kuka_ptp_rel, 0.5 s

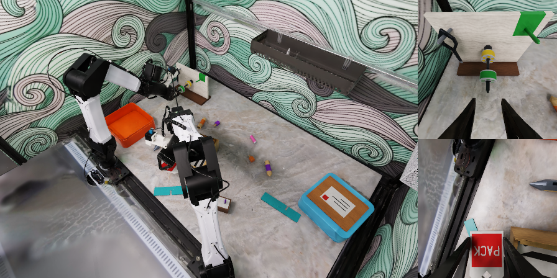R joints 60 123 98 -63 -30 -50, 142 101 88, -40 29 -87, 88 38 -28, 55. L joints 15 99 49 10 6 5, 440 392 93, 77 8 -63, 10 -100 -1, 45. Camera -96 -360 821, 46 44 -77, 69 -72 0

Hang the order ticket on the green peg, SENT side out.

R: PTP_REL {A1 -5.45, A2 3.61, A3 3.28, A4 -3.31, A5 -5.46, A6 12.91}
R: GRIP(44.6)
L: GRIP(45.6)
